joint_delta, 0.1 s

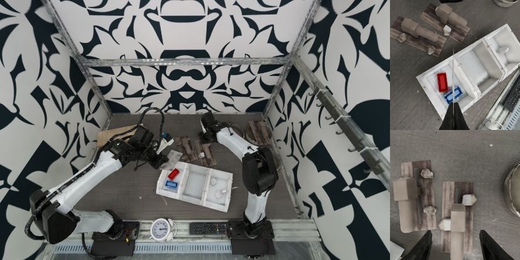R joints 26 107 86 -40 4 10, 426 -115 135, 46 15 -87, 25 -97 -3, 58. L joints -35 77 71 -53 16 5, 251 76 218, 26 -51 -82, -72 -67 19, 2. Camera -121 -54 897, 63 0 -78, -1 -100 0

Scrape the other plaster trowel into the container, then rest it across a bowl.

R500523485482509503501 L500500500500500500498
